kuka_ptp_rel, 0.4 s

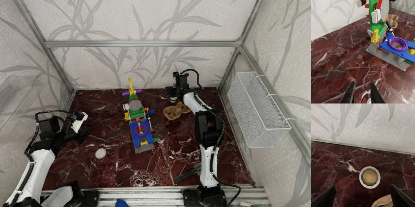R joints 10 124 101 -16 -1 0, 593 -195 152, 76 16 -64, 19 -98 -2, 87. L joints 15 57 40 -27 46 35, 287 251 202, 66 -57 -49, -65 -76 0, 24. Camera -121 -72 892, 63 0 -78, -1 -100 0

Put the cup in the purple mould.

R: PTP_REL {A1 0.04, A2 0.39, A3 0.79, A4 0.33, A5 1.06, A6 0.27}
R: GRIP(87.0)
L: GRIP(23.9)
